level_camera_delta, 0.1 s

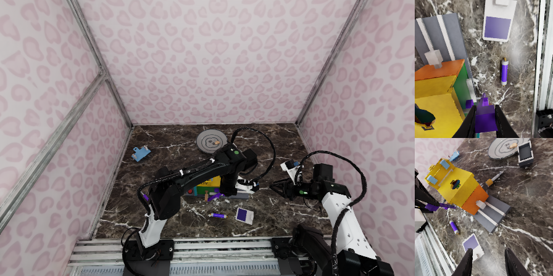R 284 712 350, -72 55 42, 68 45 58, 34. L 81 727 327, -1 100 -6, -15 -6 -99, 23. Camera 874, 0 75 66, 100 0 0

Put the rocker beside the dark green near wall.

R500500500500500500501 L498500510499501501477
